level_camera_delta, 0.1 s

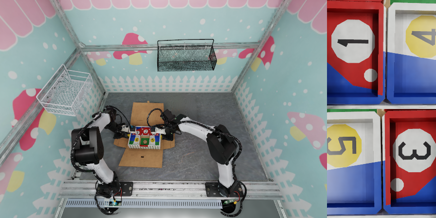R -9 831 380, -40 92 0, 5 2 100, 12. L -250 835 391, 41 91 -4, -4 -2 -100, 12. Camera 881, -1 80 59, 100 1 0

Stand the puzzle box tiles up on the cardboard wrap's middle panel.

R496499503502500501488 L499496504503501500488
